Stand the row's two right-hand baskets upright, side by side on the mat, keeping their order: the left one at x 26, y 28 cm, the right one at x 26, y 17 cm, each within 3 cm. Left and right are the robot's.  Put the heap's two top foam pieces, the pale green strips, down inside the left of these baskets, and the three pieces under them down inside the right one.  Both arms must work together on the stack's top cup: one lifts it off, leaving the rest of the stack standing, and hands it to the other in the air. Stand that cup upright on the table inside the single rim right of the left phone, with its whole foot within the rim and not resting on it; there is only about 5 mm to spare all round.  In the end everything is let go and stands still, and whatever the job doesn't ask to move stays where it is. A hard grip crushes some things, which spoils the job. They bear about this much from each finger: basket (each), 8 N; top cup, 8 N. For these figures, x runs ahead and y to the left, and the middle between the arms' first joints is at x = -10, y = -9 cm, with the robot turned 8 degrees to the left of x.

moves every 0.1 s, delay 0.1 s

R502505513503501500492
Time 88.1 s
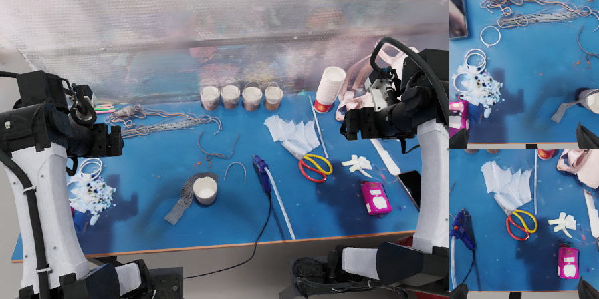C557 R581629350496588548600501507092 L427630338495587550600501508092

R504509526507502499492
R505514534509502500500
R504516534508503500500
R504516534507503500500
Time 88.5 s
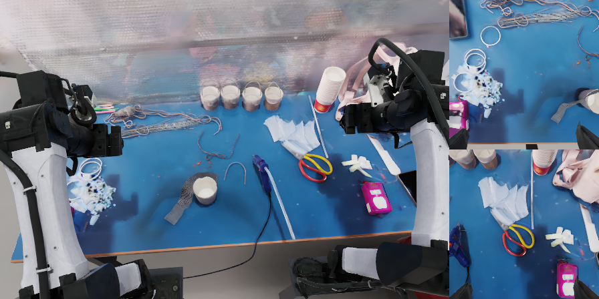C557 R582631359497583556600500506085 L427630338495587550600501508092

R504516534507503500500
R503517534508503500500
R503518534508503500500
R503518534508504500500
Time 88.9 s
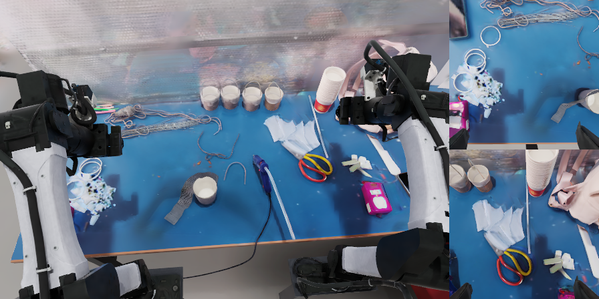C557 R584636371499576565600499503085 L427630338495587550600501508092

R504518535507504500500
R504518534507504500500
R504518535507504500500
R503518534507503500500
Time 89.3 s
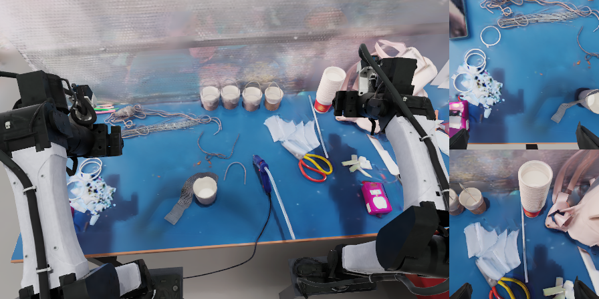C557 R586641384501568573600498500085 L427630338495587550600501508092

R503518535508503500500
R503519534508504500500
R503520534507504500500
R503520534507504500500
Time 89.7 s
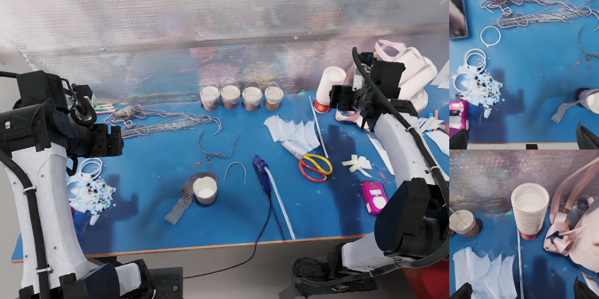C557 R588645396504558581600498497085 L427630338495587550600501508092

R503520535507504500500
R503519532507504500500
R502517528506503500500
R501515523504503500500
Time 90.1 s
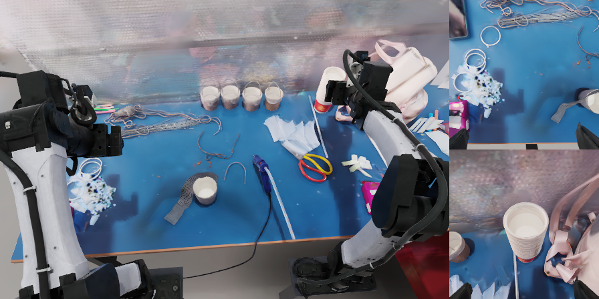C557 R590650408507550587600498493085 L427630338495587550600501508092

R499510514
R498507512502502501500
R499501514505501500500
R499502515505501500500
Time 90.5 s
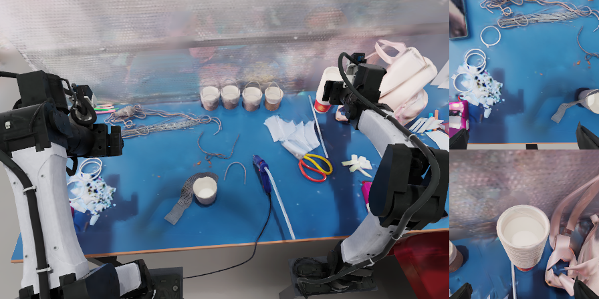C557 R591654413509547588600498491085 L427630338495587550600501508092

R498504513503501500500
R498504511
R498499510503501500500
R498497511504501500500
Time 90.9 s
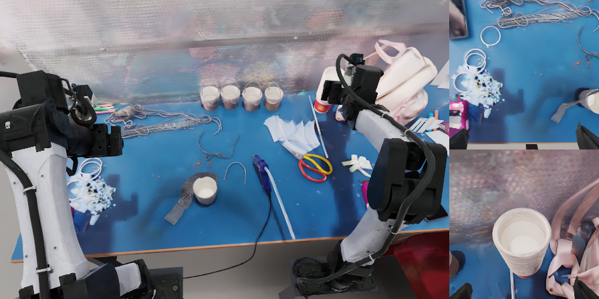C557 R592657416509546588600498491085 L427630338495587550600501508092

R498495513505501500500
R498496512504501500500
R497496509503501500500
R497492508503501500500
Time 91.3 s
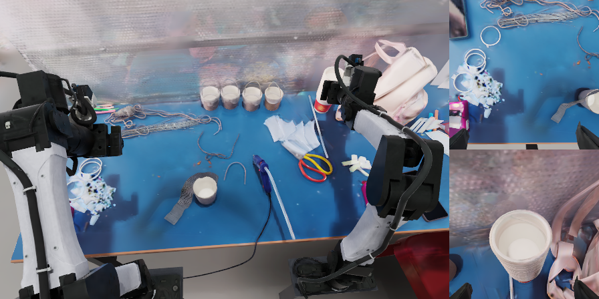C557 R592658418510545589599498490085 L427630338495587550600501508092

R496490507504501500500
R497490507504501500500
R496490507503501500500
R497493505
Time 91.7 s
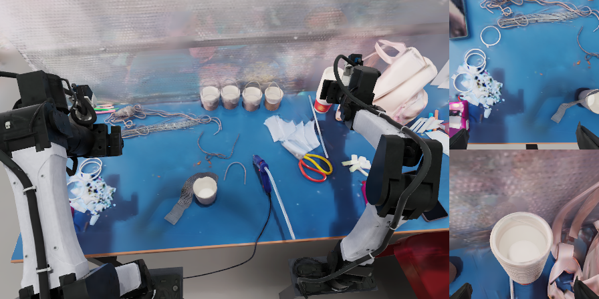C557 R592657418510543590599499490085 L427630338495587550600501508092

R499495503
hold
hold
hold
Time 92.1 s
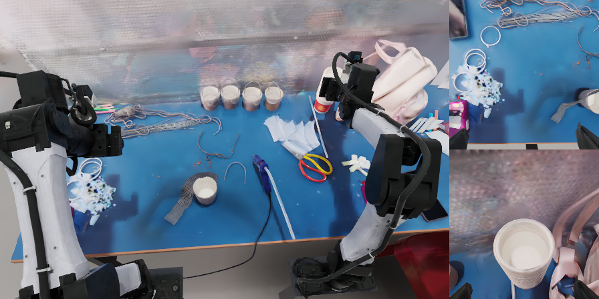C557 R591656419511542590599499489085 L427630338495587550600501508092

hold
R501501510
R503503519
R505505524
R506507522
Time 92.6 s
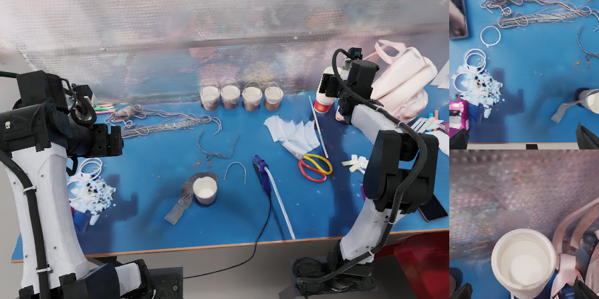C557 R592656424511541591599499489085 L427630338495587550600501508092

R506504516
R505502513
R505501511
R505502510
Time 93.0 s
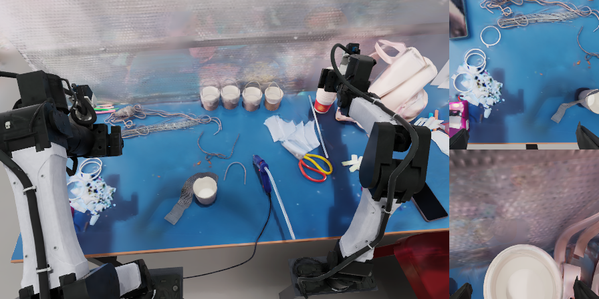C557 R593657430511541590599499489085 L427630338495587550600501508092

R505504508
R505504506
R504504506
R505504506
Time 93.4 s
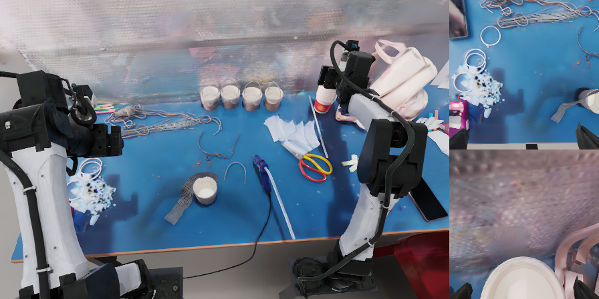C557 R593657434511541590599499489085 L427630338495587550600501508092

R505504506
R504504504
R504504501
R504503499
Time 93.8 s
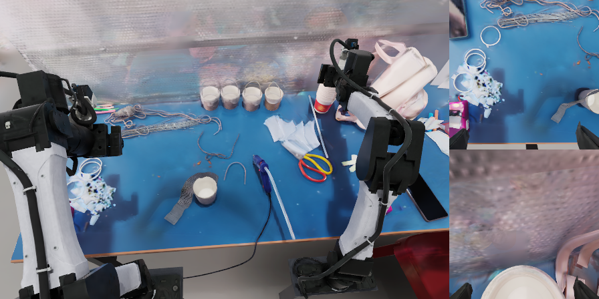C557 R593657436511541590599499489085 L427630338495587550600501508092

R504502499
R503503499499500500495
R504503499499500500495
R503502499499500500495
R502502499500500500495
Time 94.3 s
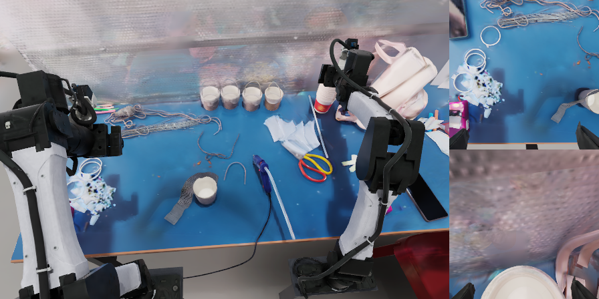C557 R593657436511542590599499489080 L427630338495587550600501508092

R501501500500500500495
R500501500500500500495
R500501500500500500495
hold
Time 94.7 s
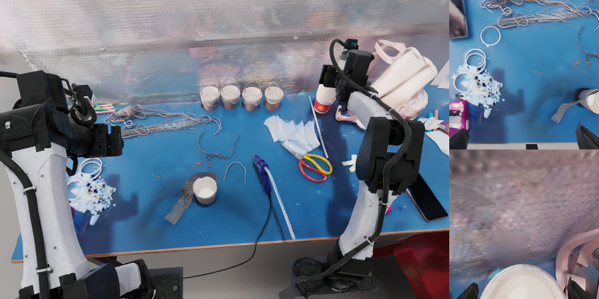C557 R593658436511542590599499489073 L427630338495587550600501508092

hold
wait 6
R500487500 L500500500500500500495
R500474500 L500500500500500500495
R500460500 L500500500500500500495
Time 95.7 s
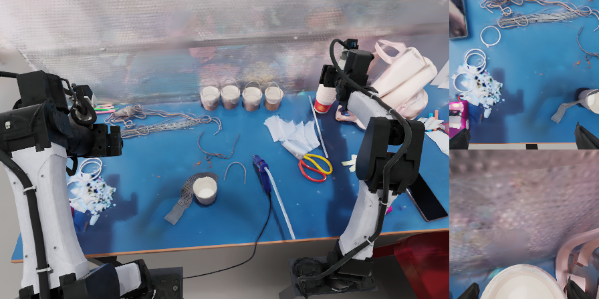C557 R593657436511543589599499489072 L427630338495587550600501508088

R500450501503500499500 L500500500500500500495
R500446500504500499500
R500444499504500499500
R499443497504499499500
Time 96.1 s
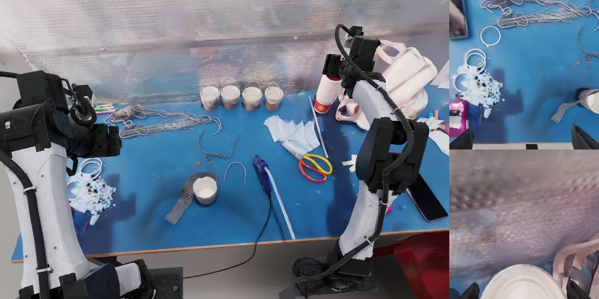C557 R593648436511545589599499489072 L427630338495587550600501508083

R497442496504498499500
R484455490504492499500
R472466484504486499500
R464481476502481499500
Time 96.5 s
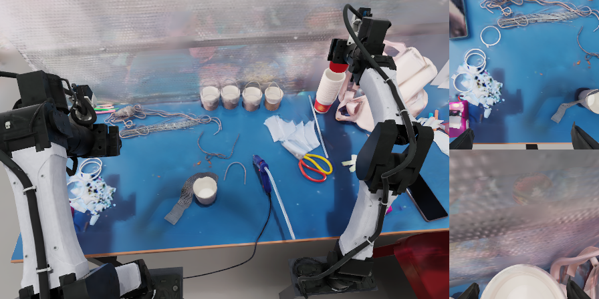C557 R593635436509544589600499491072 L427630338495587550600501508083

R458482470502478500500
R454481468504476500500 L511504506503507498500
R451482468505474500500 L522508511505514495500
R449485468504473499500 L532510514508520493500
